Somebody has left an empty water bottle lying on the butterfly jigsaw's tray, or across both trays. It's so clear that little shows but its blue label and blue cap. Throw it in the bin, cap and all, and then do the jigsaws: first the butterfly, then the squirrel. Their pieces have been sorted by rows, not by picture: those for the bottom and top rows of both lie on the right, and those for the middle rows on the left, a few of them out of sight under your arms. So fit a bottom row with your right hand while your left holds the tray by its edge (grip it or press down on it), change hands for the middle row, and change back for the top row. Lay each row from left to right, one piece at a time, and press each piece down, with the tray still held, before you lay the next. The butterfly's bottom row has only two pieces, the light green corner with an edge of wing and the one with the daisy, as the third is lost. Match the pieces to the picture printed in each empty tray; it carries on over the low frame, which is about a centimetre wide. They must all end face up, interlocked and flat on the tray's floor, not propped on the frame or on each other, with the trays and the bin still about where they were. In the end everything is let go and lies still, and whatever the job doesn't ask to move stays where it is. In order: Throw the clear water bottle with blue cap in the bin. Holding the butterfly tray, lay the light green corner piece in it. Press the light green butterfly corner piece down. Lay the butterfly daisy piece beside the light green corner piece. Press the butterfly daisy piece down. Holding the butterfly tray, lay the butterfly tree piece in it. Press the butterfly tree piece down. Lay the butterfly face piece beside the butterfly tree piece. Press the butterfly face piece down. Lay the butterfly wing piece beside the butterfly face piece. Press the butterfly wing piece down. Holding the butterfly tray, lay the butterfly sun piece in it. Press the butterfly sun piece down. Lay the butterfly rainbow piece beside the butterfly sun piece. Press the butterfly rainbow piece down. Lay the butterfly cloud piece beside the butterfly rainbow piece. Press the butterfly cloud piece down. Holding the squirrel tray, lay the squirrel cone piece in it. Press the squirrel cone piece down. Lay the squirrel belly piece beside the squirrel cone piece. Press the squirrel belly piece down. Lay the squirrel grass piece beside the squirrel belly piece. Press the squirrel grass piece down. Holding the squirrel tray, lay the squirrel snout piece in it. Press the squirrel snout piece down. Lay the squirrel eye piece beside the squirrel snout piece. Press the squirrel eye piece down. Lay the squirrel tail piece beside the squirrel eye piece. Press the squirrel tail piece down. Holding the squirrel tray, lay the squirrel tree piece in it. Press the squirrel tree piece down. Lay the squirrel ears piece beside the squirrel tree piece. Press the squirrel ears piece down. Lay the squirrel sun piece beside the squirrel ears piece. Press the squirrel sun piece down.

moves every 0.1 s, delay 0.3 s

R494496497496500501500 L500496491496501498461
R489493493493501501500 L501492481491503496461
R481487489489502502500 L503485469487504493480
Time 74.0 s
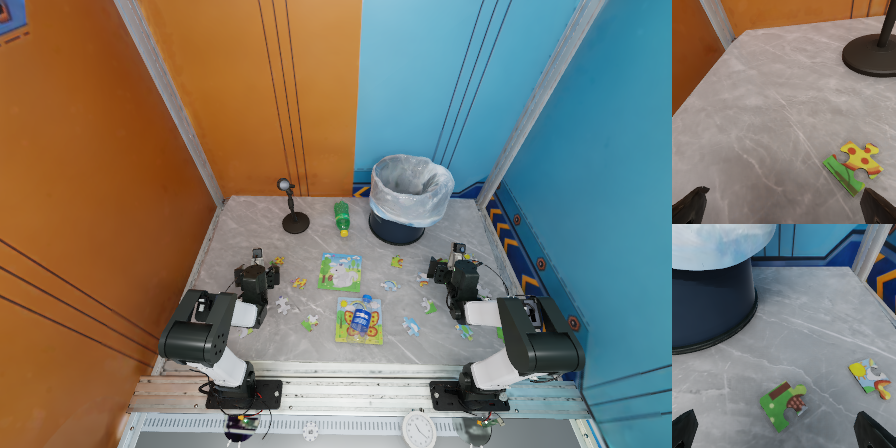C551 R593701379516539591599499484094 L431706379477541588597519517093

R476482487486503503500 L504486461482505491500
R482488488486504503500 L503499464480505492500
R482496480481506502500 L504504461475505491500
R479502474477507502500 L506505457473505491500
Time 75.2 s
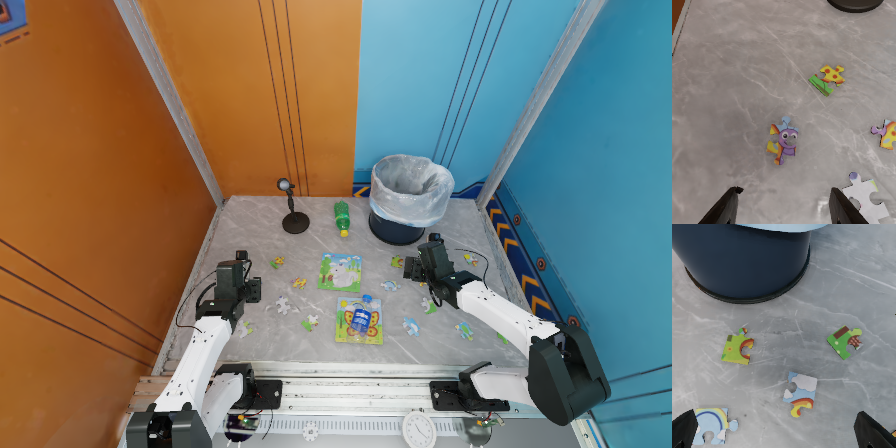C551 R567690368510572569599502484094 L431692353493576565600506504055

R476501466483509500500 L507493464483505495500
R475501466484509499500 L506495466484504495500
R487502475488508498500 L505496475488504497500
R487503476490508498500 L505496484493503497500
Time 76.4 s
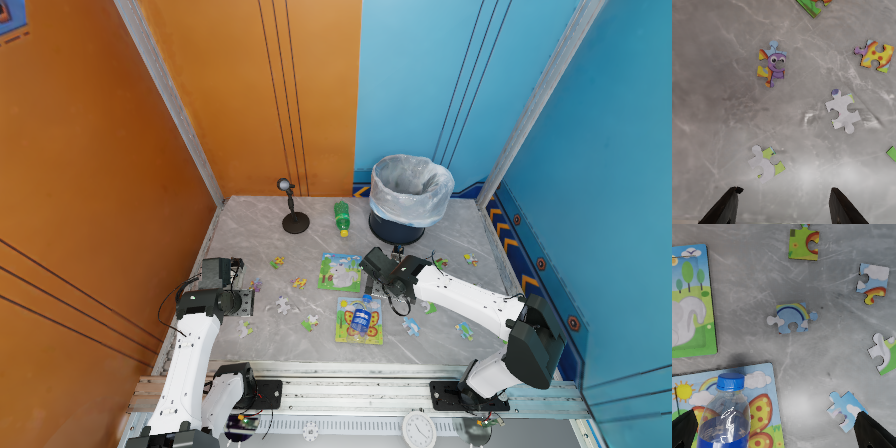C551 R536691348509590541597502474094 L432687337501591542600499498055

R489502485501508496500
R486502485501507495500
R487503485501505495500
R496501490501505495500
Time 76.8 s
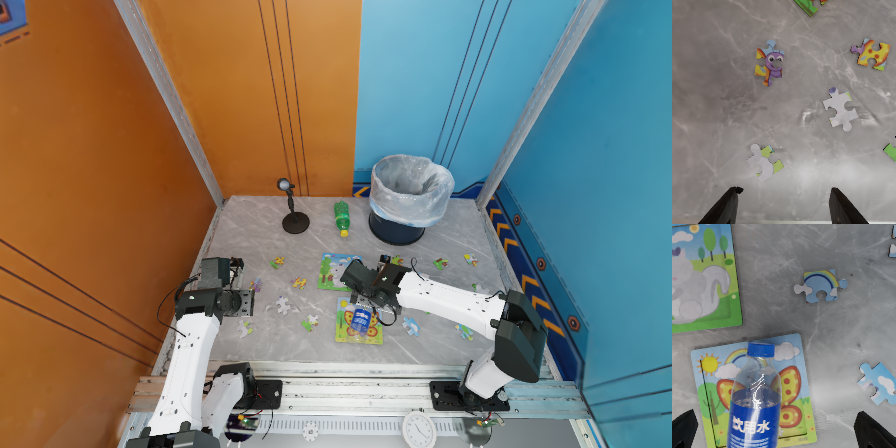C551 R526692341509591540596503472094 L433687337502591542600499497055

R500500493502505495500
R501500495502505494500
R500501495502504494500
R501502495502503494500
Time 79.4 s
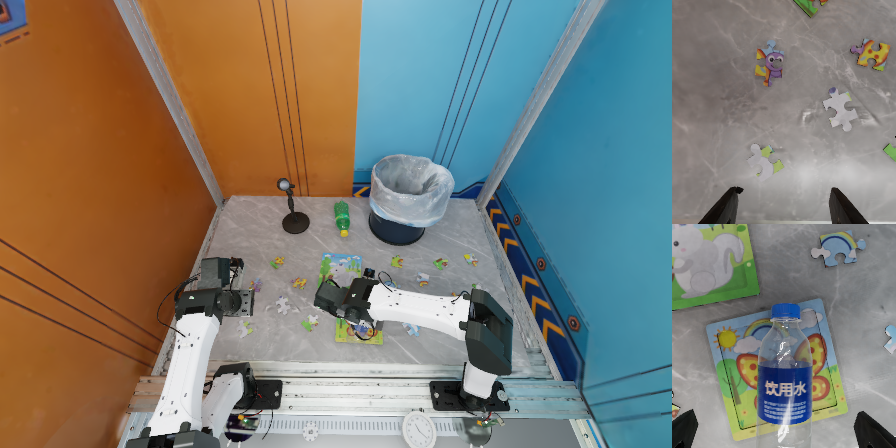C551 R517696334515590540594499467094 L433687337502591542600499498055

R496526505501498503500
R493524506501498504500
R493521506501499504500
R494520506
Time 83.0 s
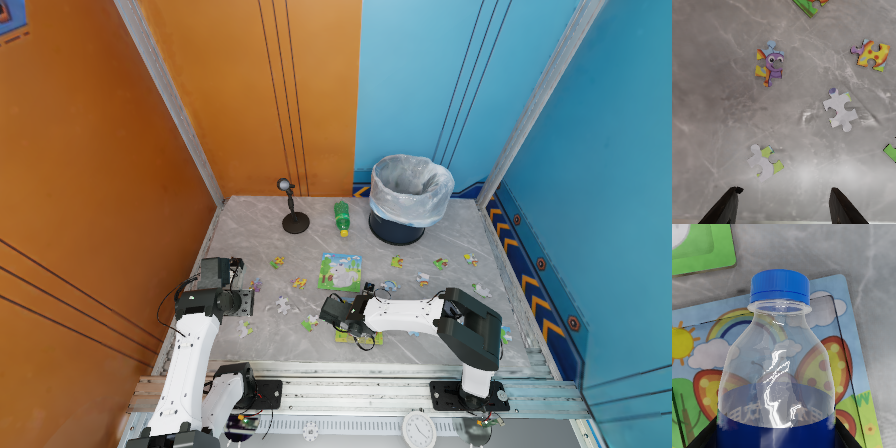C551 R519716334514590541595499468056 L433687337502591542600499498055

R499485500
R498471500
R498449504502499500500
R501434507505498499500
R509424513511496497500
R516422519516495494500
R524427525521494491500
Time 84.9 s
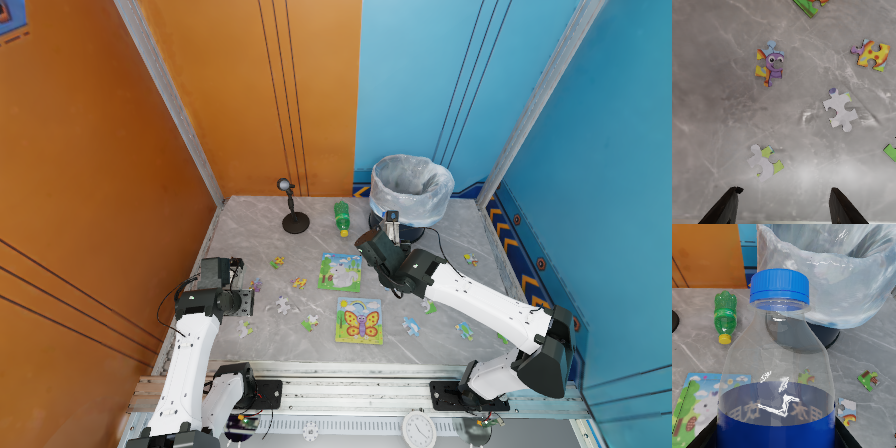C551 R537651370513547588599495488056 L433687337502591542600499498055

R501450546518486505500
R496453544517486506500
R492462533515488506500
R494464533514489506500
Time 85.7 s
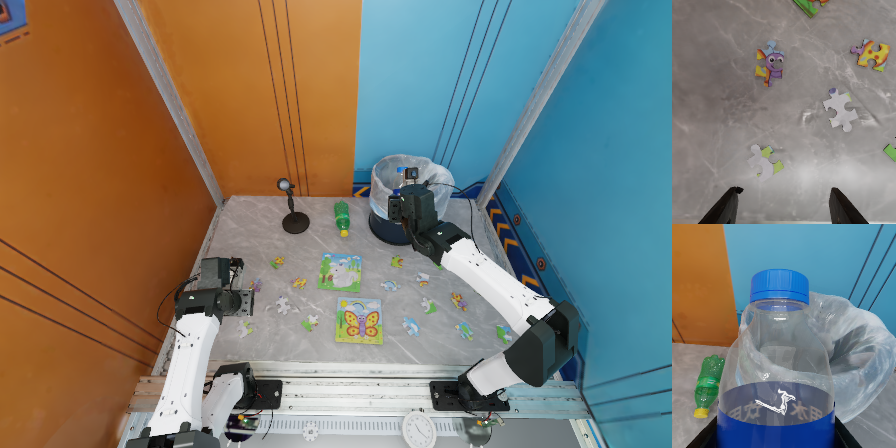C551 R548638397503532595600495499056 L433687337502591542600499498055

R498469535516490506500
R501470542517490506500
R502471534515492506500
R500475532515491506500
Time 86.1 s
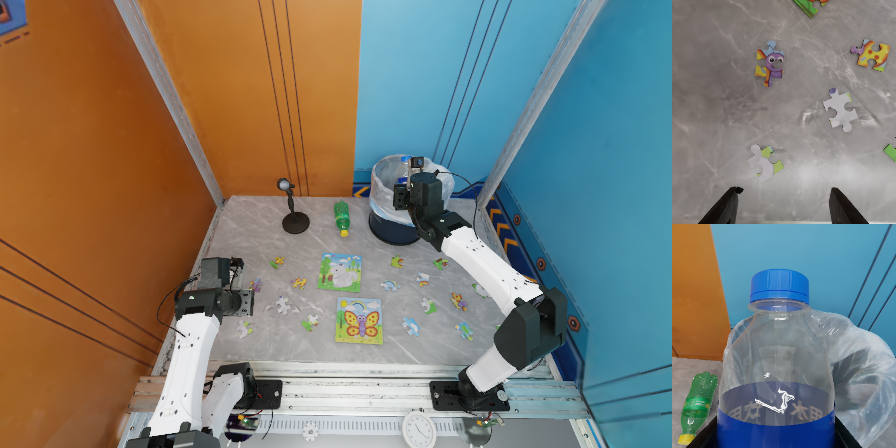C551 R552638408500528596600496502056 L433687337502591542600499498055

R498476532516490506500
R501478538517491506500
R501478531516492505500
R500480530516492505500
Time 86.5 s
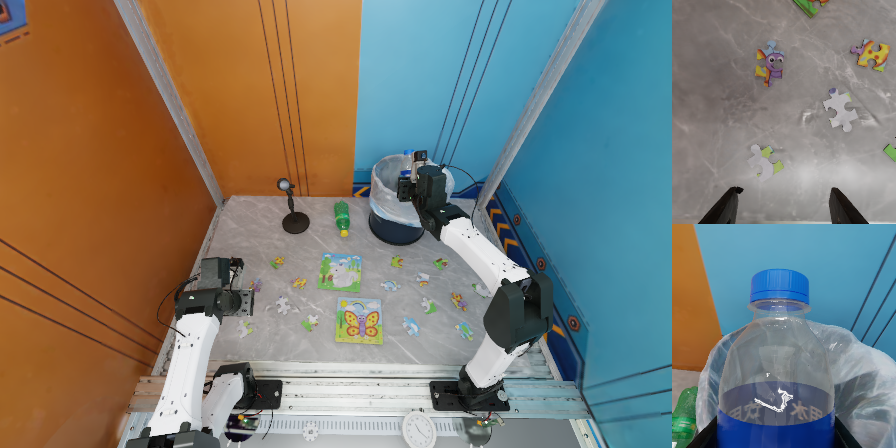C551 R556641419496526597600497505056 L433687337502591542600499498055

R499478528517492505500
R499476529518492505500
R500478527517493504500
R498474519516493504500
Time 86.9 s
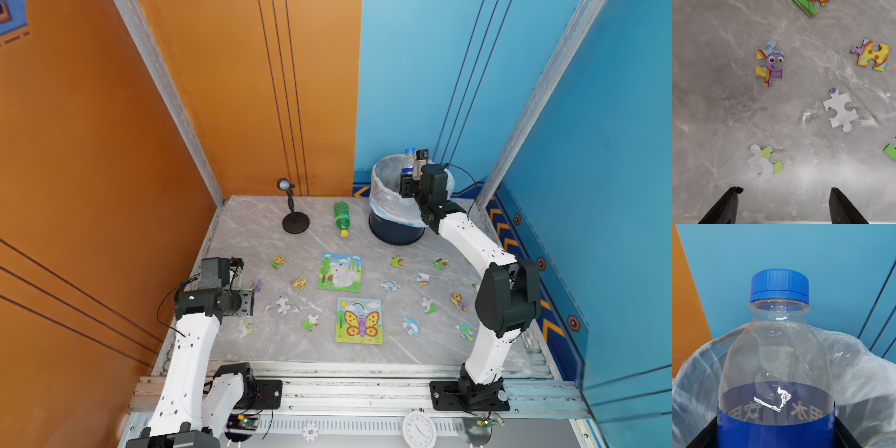C551 R560647429494524597600499507056 L433687337502591542600499498055

R496470515516494504500
R495468512516494504500
R496468512516494503500
R497471511514495503500
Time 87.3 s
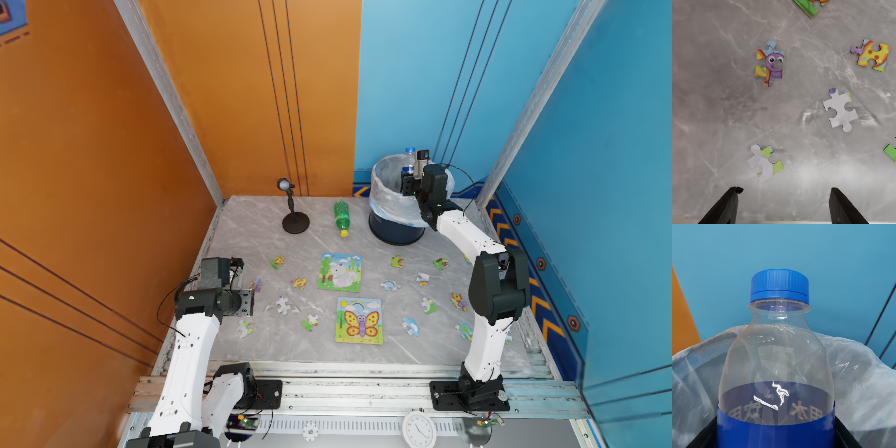C551 R563652435492522597600499508056 L433687337502591542600499498055

R498473511513495503500
R497472510513495503500
R497472510514495503500
R497473509513495503500
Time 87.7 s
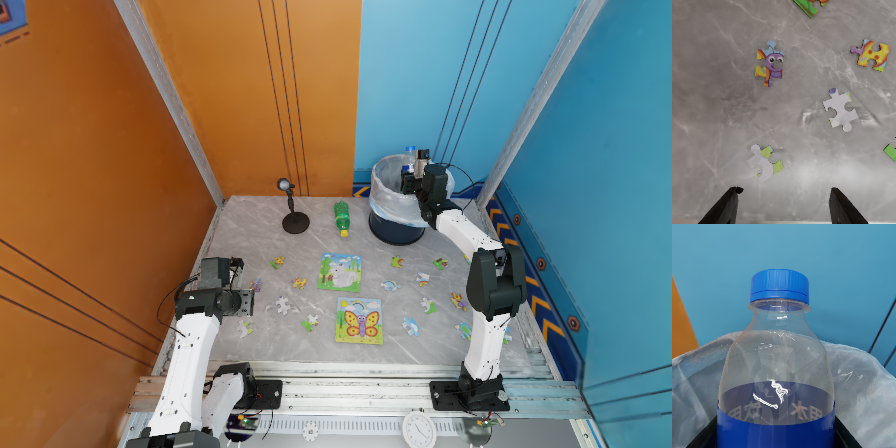C551 R564652438491519598600500510056 L433687337502591542600499498055

R496472507513495503500
R495470504513496503500
R495467503513496503500
R495467502513496502500
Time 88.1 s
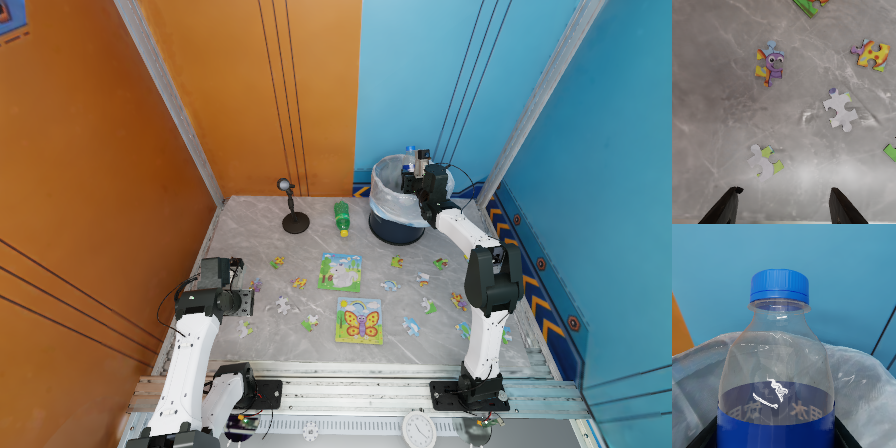C551 R564654441490519598599500510056 L433687337502591542600499498055

R494468502512496502500
R494468502512496502500
R495470502512497502500
R497476501510498502500
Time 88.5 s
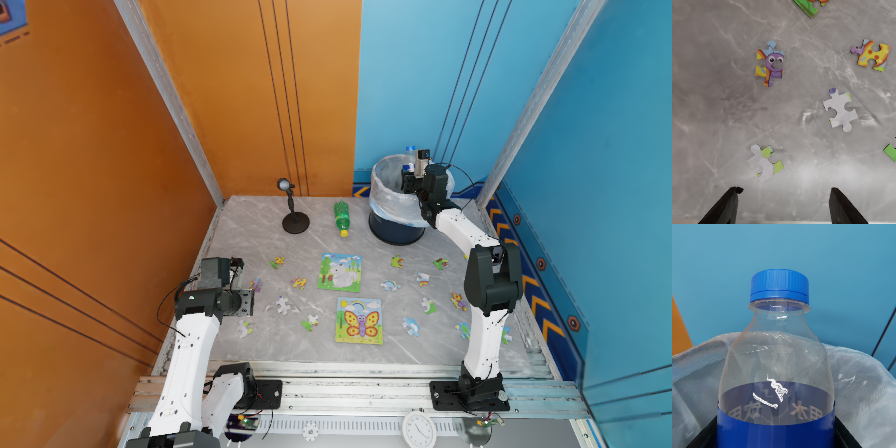C551 R564653441489518598599500511056 L433687337502591542600499498055

R499483501507499502500
R500489500504499501500
R501494500
R501497500
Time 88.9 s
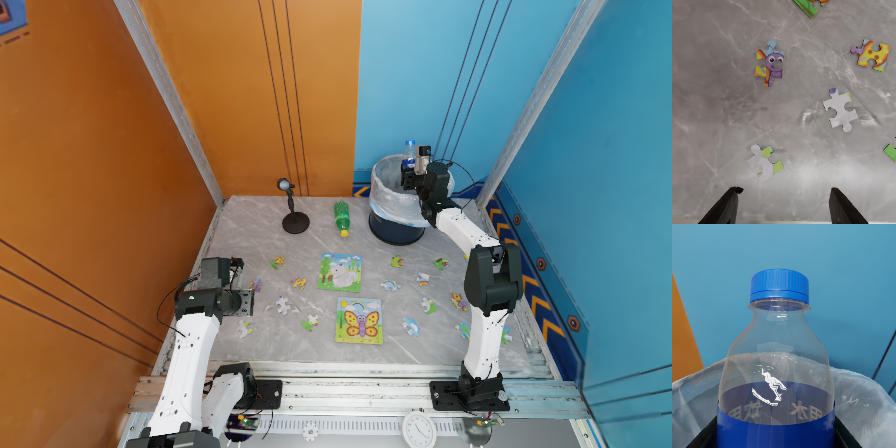C551 R563648441486509599599501514056 L433687337502591542600499498055

hold
hold
hold
hold
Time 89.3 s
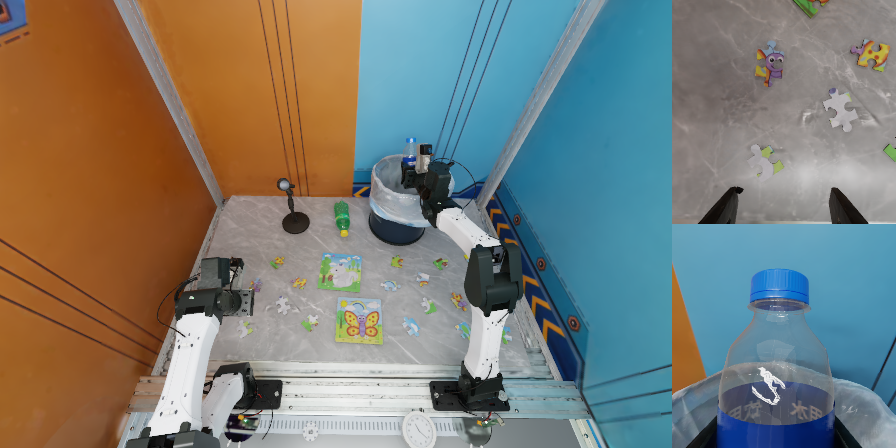C551 R563646442486507599599501514056 L433687337502591542600499498055

hold
R500501500500500500538
R500501500500500500538
R500501499500500500523
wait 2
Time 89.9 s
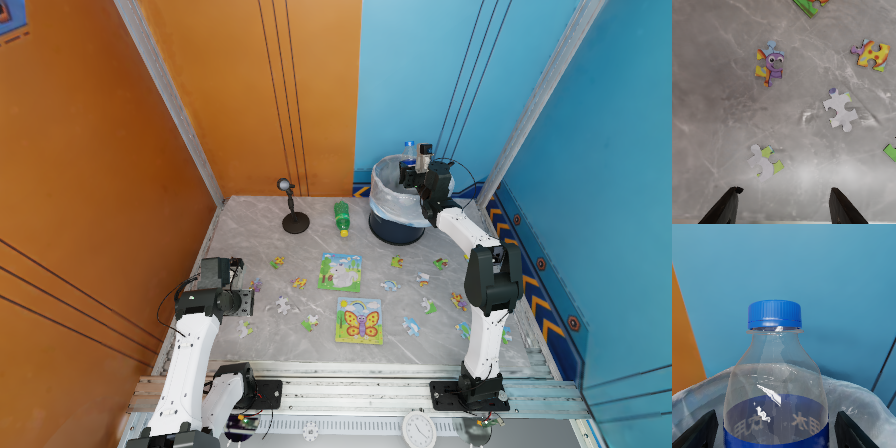C551 R563646442486507599599501514091 L433687337502591542600499498055

hold
R505501486497501500500
R509501472494502499500
R513501459492503499500
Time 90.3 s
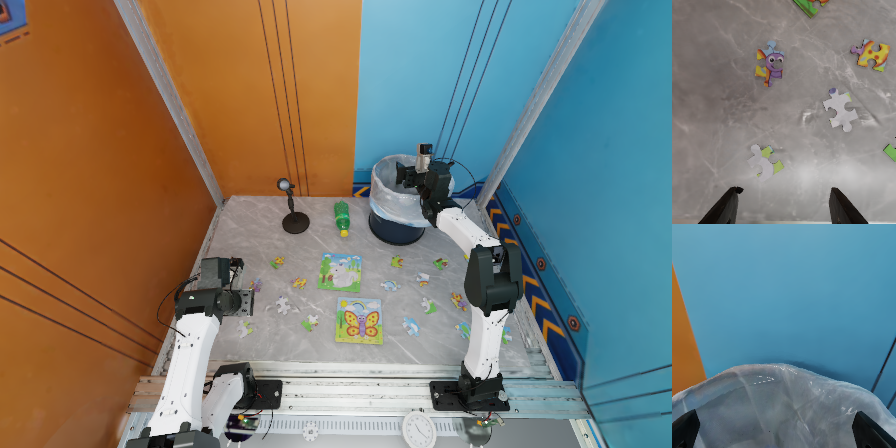C551 R563646442486507599599501514092 L433687337502591542600499498055

R516492452492503499500
R517490450492504499500
R515497463493504499500
R514508464490504499500
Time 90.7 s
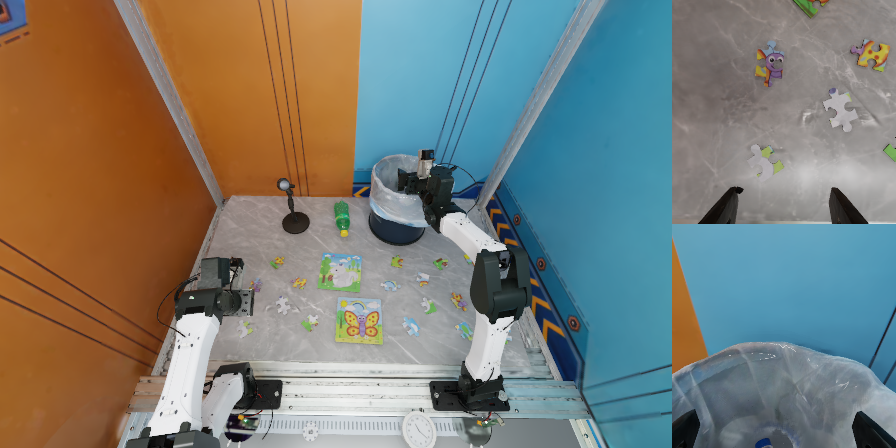C551 R565647432486513598599501514092 L433687337502591542600499498055

R515518463487504498500
R517522456485504498500
R515515463488504499500
R515513462489504499500
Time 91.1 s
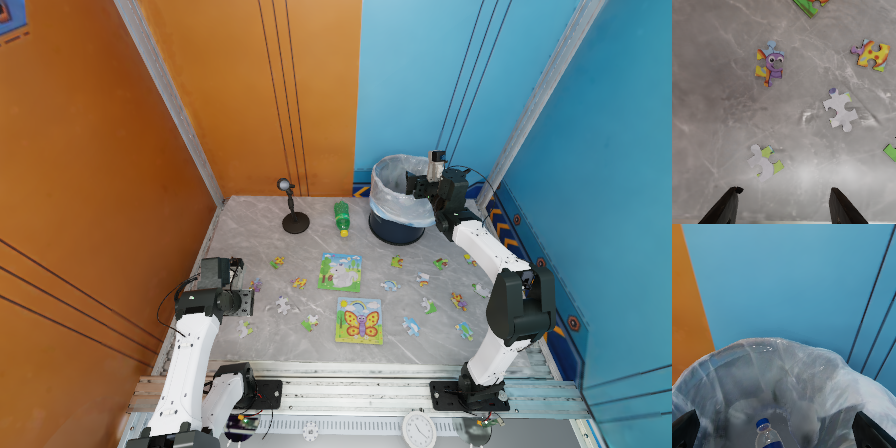C551 R568643421488517598599501512092 L433687337502591542600499498055

R515518460487504499500
R517526454484504499500
R515522463486504499500
R515523463486504499500
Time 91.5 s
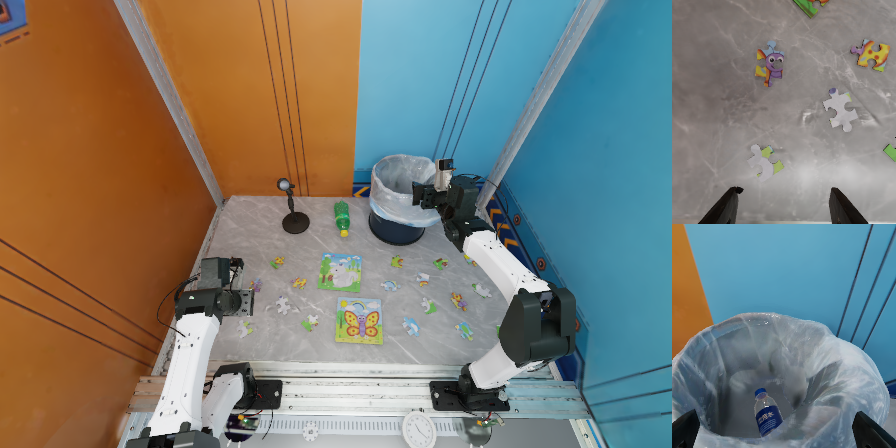C551 R571643409490524597599500510092 L433687337502591542600499498055

R514528461484504499500
R516535455481504499500
R514530462484504499500
R514530462484504499495
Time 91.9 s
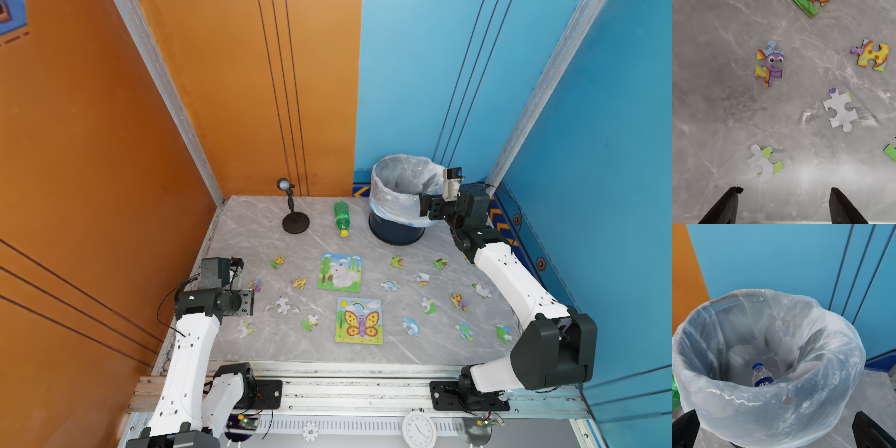C551 R575645399492532594600500508092 L433687337502591542600499498055

R514535460482504499495
R515539454480504500492
R513534462483503500492
R512535461483503500492
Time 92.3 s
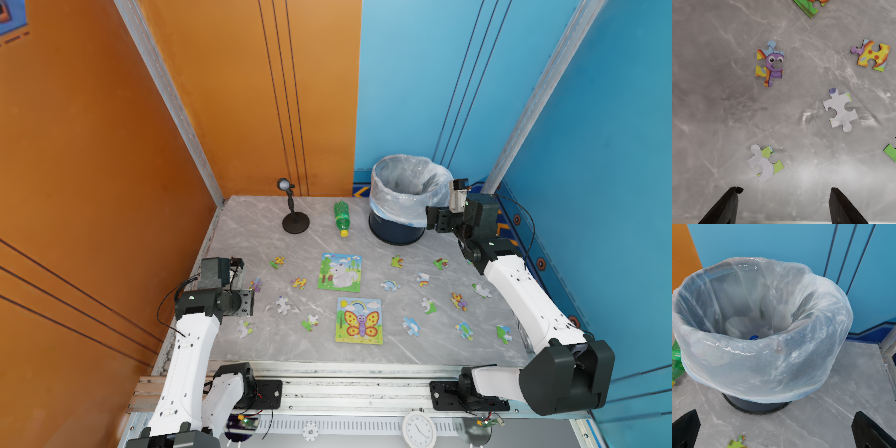C551 R578649388495542591600500506088 L433687337502591542600499498055

R511538460482502500492
R512543454480502500492
R509536461482502500492
R508537461482501500492
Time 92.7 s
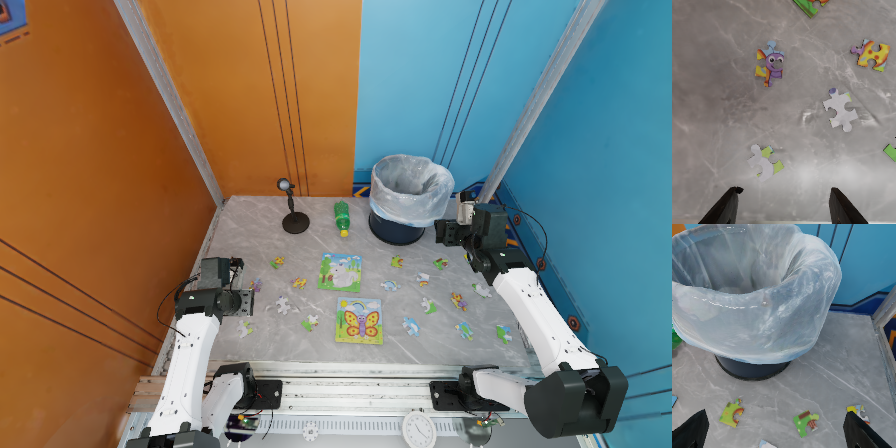C551 R582654378498552586600500503078 L433687337502591542600499498055

R508540459481501500492
R511545453479501500492
R508538460481500500492
R507537460481499500492
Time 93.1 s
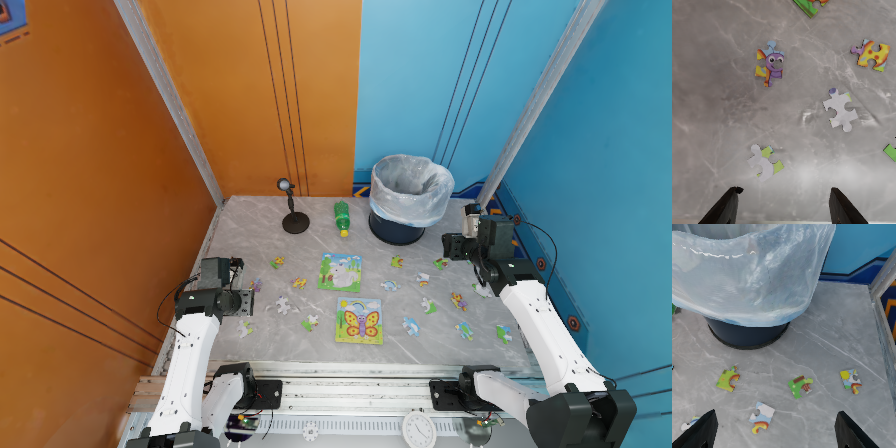C551 R585659370500560580600500500069 L433687337502591542600499498055

R506540458480499500492
R508545452478499499495
R505539458481499499500
R505539458481499500500
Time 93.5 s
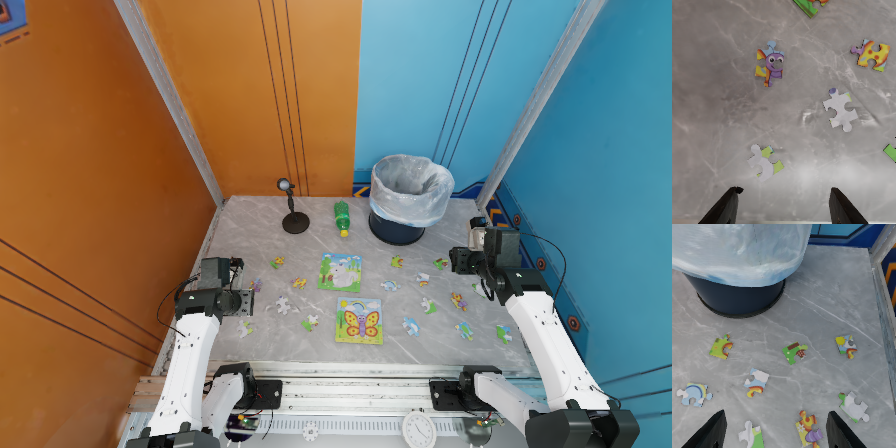C551 R589666359502570572600500497057 L433687337502591542600499498055

R505539458481498500500
R506539457480499501500
R504536459481498501500
R500530467484498501500
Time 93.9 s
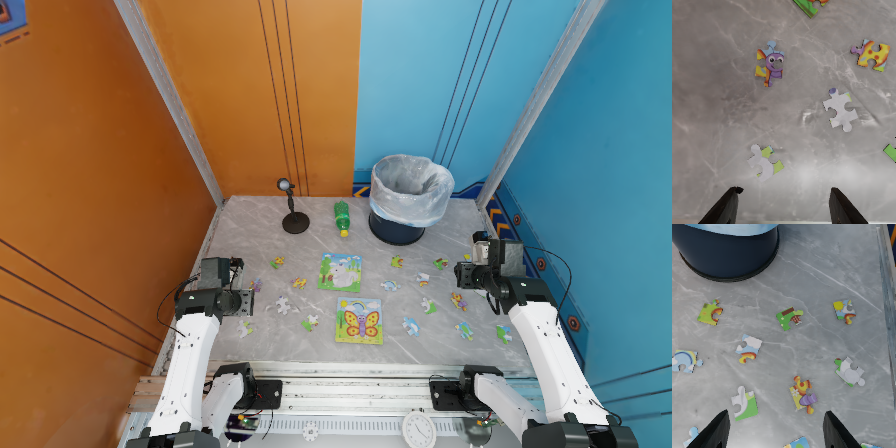C551 R592673350503578563600499496056 L433687337502591542600499498055

R499528469485497501500
R498525472486497501500
R499524473487498502500
R498523474488498502500
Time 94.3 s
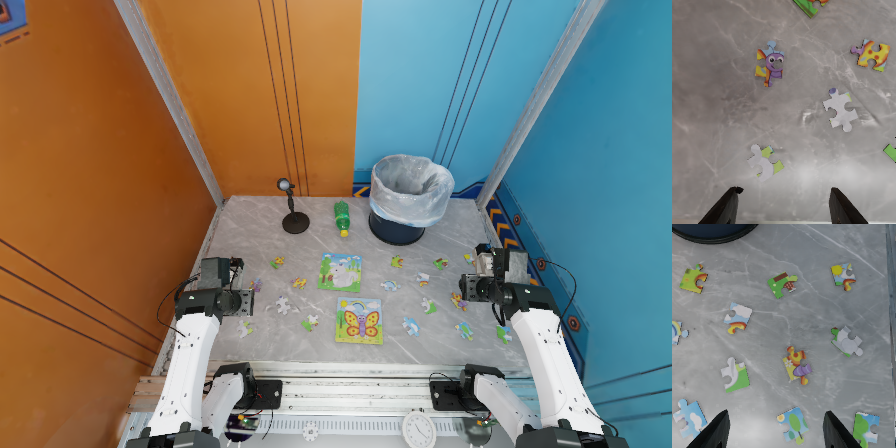C551 R594679343504583556600499495056 L433687337502591542600499498055

R497523475488498502500
R497522476488498502500
R497522476488498502500
R497521476488498502500
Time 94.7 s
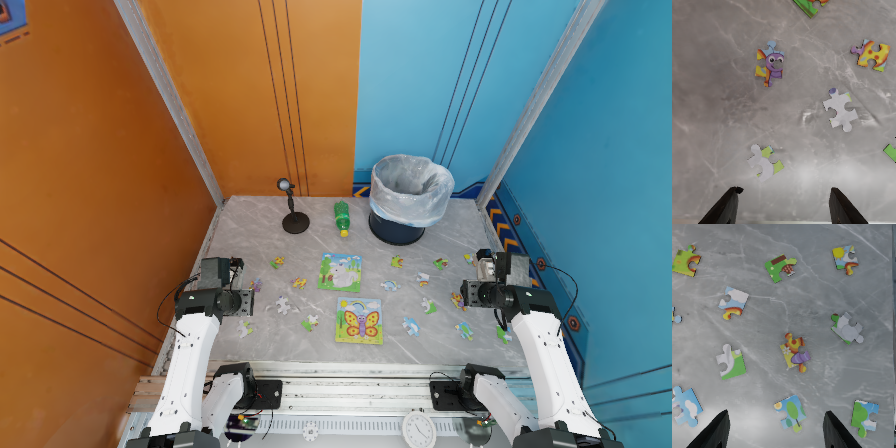C551 R595681340504585552600498495056 L433687337502591542600499498055

R496519478489498502500
R495517481490498502500
R495516482491498502500
R495516483491499502500
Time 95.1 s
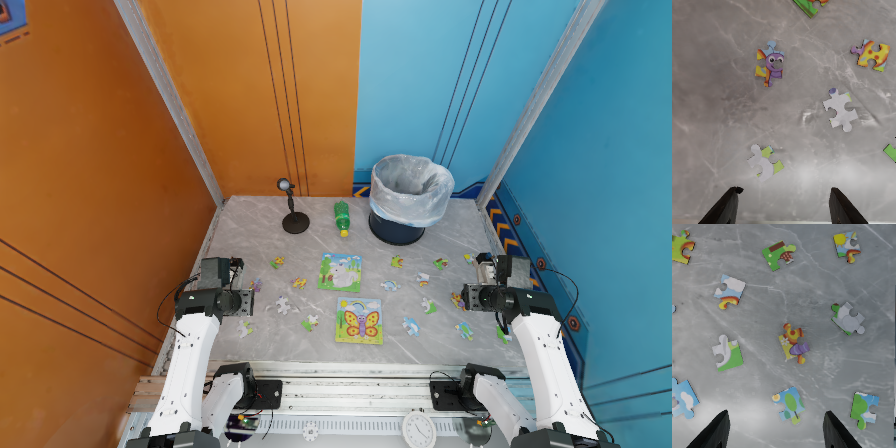C551 R596683338504587550600498495056 L433687337502591542600499498055

R495516483491499502500
R495516484491499502500
R496514486492499502500
R497508490494499502500
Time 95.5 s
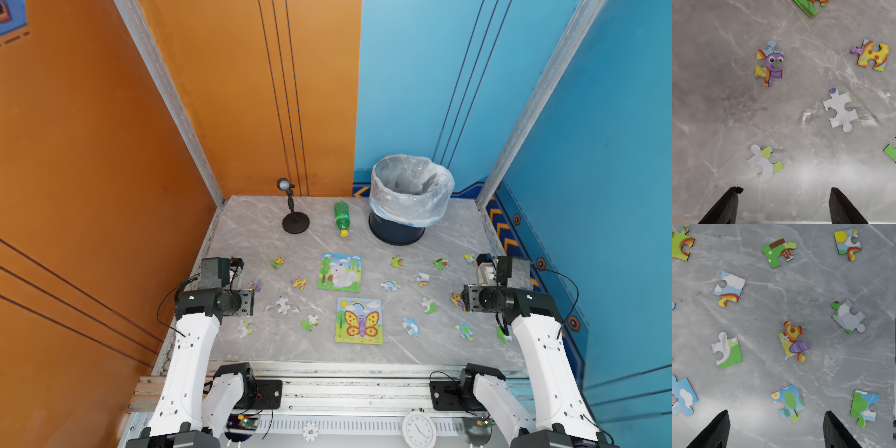C551 R596683337504587549600498496056 L433687337502591542600499498055

R498504494497499501500
R499502498
hold
hold
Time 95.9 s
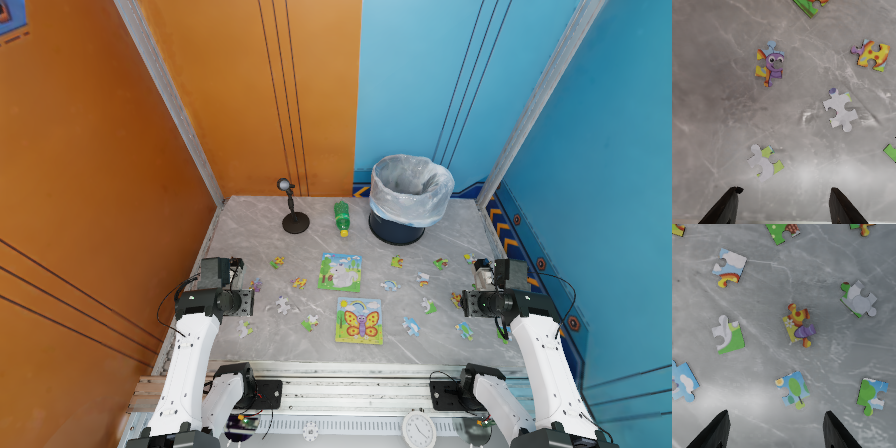C551 R595686334502590543600500497056 L433687337502591542600499498055

hold
R496500506500496500500 L505499502501503500460
R492500512501493500500 L510498503502507500460
R486500523502486500500 L519498505504513500464
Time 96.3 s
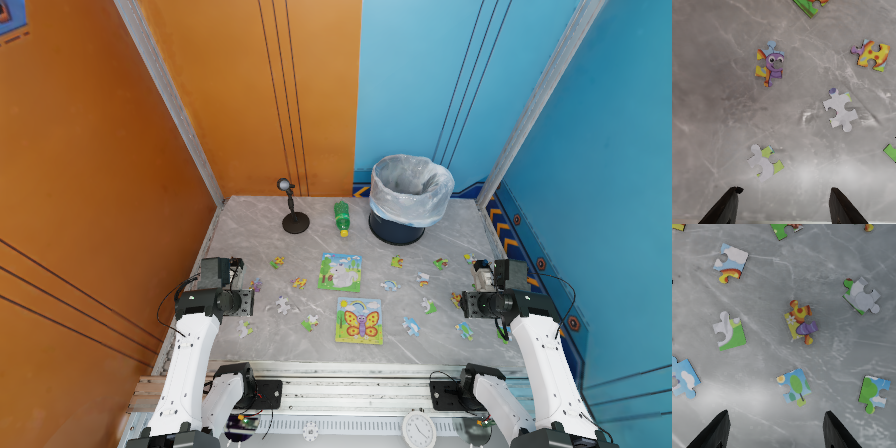C551 R595686334502590543600500497056 L433687337502591542600499498055

R481499532504481500500 L526498508505519500485
R477499541507476500500 L532501509507523499500
R474496547510474500500 L535505509507525498500
R481490539511480500500 L526506506505519498500
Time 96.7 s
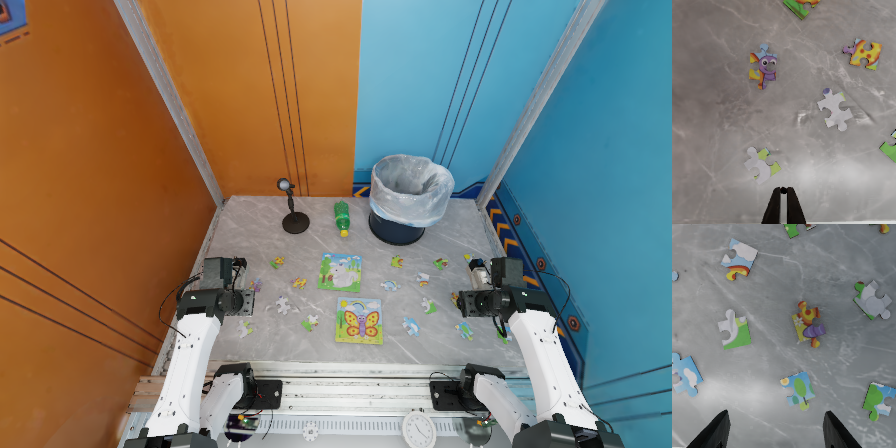C551 R592689336496592539600501507056 L436686338505590544599500489000

R480490541511480500500 L527507507505520497500
R478492543511478501500 L530507508506522497500
R480493536509482501500 L526507506505519497500
R479496538509480501500 L530507506505521496500
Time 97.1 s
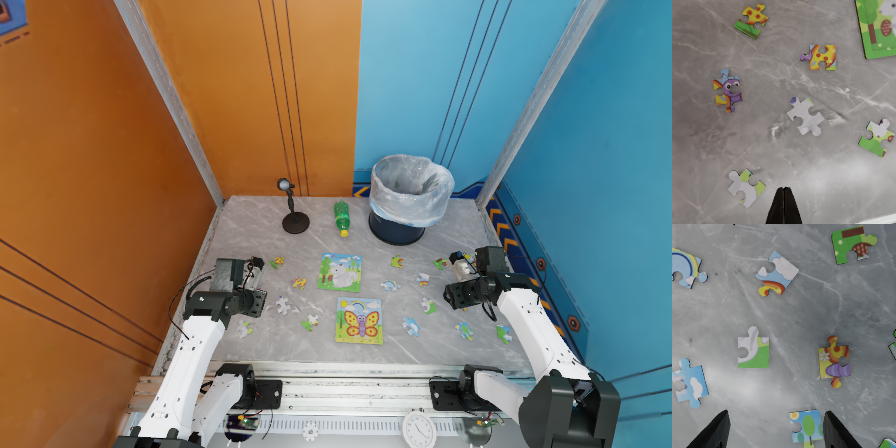C551 R586693345487591538596502528056 L444687340515587547595500469000

R476496540510478501500 L532507508506523496500
R479495536509481502500 L527508507505520496500
R478497537509479502500 L530510507504522496500
R476498539509477503500 L532509507505523495500
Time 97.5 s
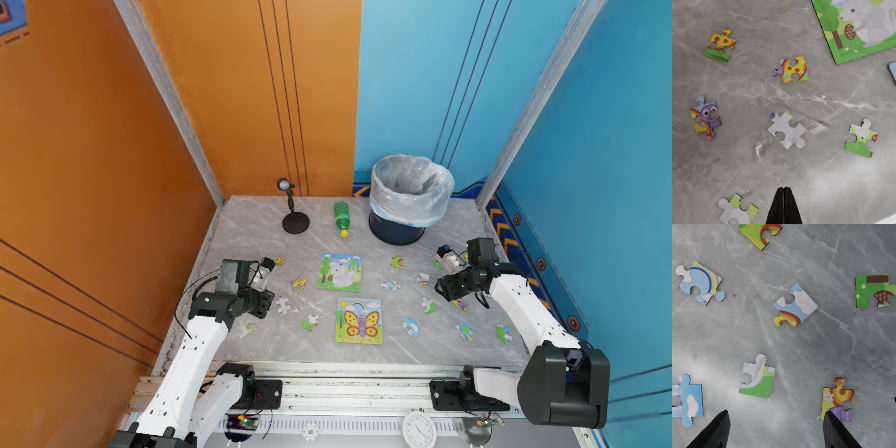C551 R582695353480591537590502543056 L451688341524584548589501455000

R478497535508481502500 L529507506505520495500
R476500535508479503500 L531508505505522494500
R474501535508477503500 L533509506505523494500
R477499532507481503500 L529507504505521494500
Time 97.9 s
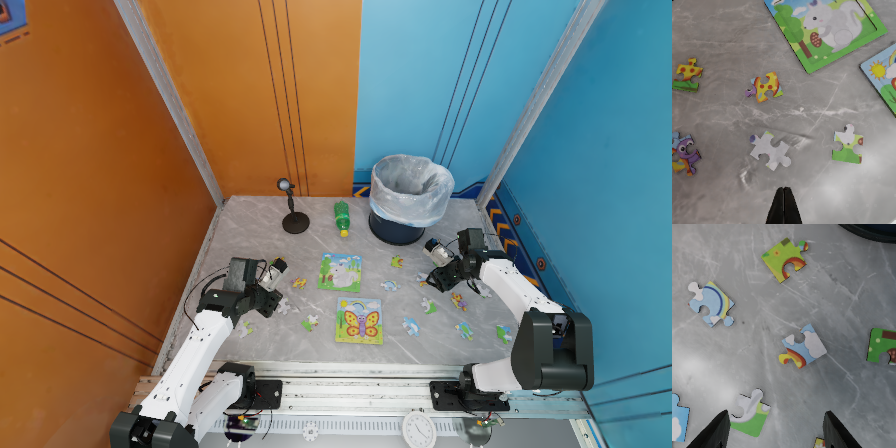C551 R576699363470589534578503562056 L459691344536582544578500437000

R475503533507479503500 L531508504505522494500
R474505533506477503500 L533508504505524493500
R477503530506480503500 L530508503504521493500
R476507529505479504500 L531508503504522493500
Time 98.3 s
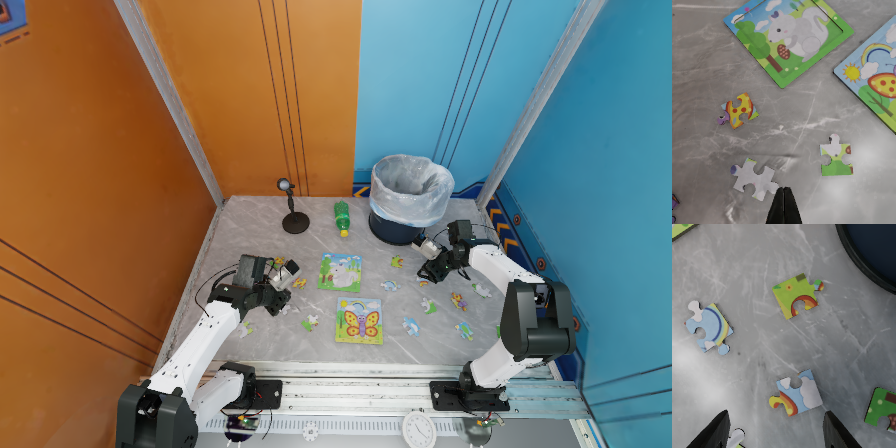C551 R571702371462588530566502575056 L466693346546580540566500425000

R474509528504478504500 L533507503505524492500
R476507526504480504500 L530507501504521492500
R476510521502481504500 L533506503505523491500
R478510516502482504500 L536504505506526490500
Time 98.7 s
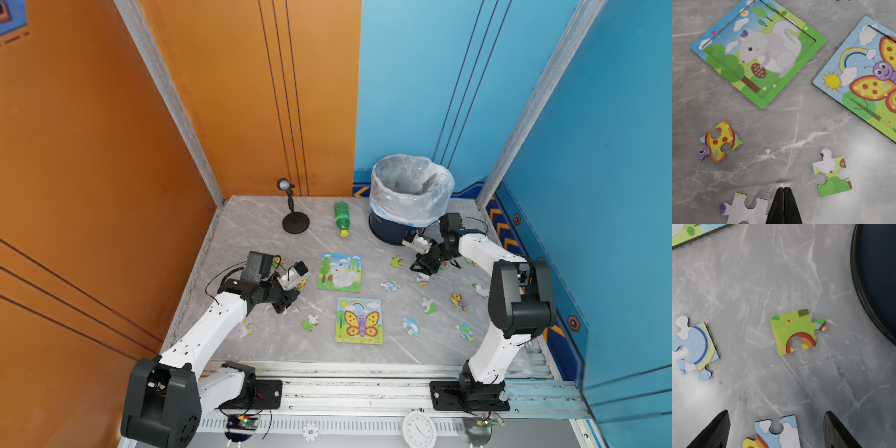C551 R566706382455586526550500587056 L473697348555577531550499414000

R482512512501486503500 L541506506505530489500
R486515504500491503500 L543505508506531488500
R490510498500495502500 L544503508506531486500
R492504499500497503500 L544504507506532485500
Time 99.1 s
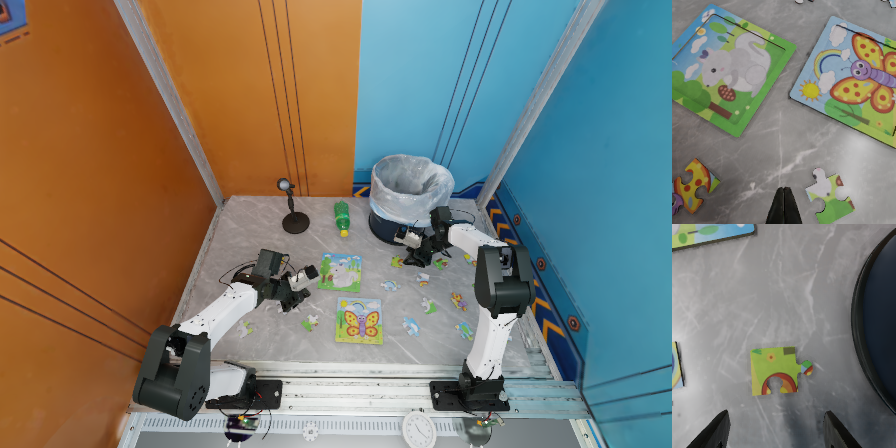C551 R562711390450584520535498594056 L481703349564575518531496405000

R492502498500497502500 L543505505504531485500
R492502497499498502500 L540505502503530486500
R493502497499498502500 L531502497501524488500
R493502497498498502500 L525502492499520489500
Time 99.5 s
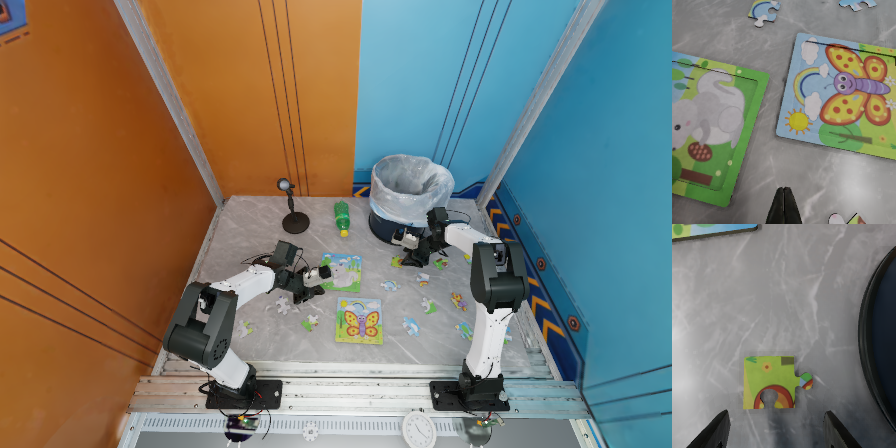C551 R561713389449584519532498595056 L493707354572569501504498400000

R494502497498498502500 L520503489497517491500
R496502498 L518504488496515492500
R498503499 L513505487495511493500
R499503501 L508506486495508494500
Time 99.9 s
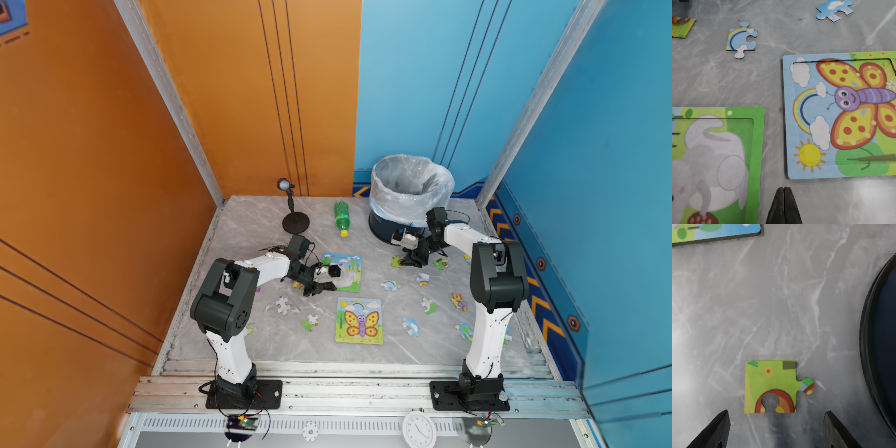C551 R560714389448583518531499595056 L500710357576564489484502401000

R500505501 L505506486495505495500
R500506501 L505505487495504496500
R500507500 L505506488495503496500
R500507500 L505509488494503496500
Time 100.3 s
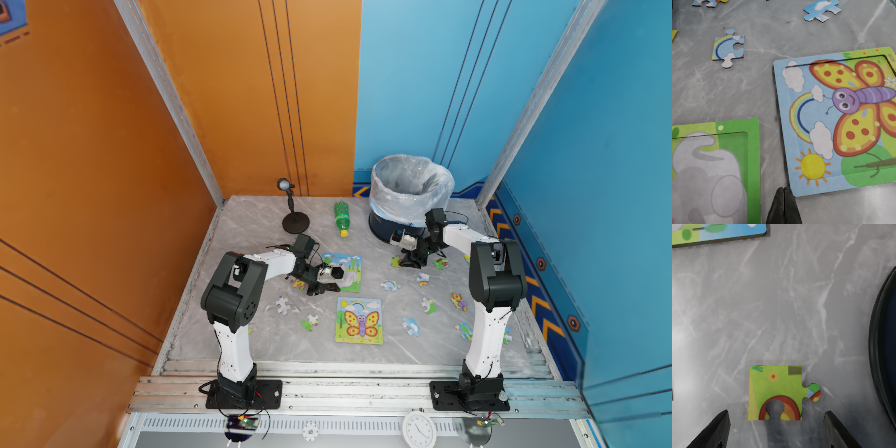C551 R559715389447583517530500595056 L502712356576563484478503403000

R500507499 L504511487494503496500
R500506499 L504509486494503496500
R500504499 L504505486494503496500
R500503500 L504503485494503496500
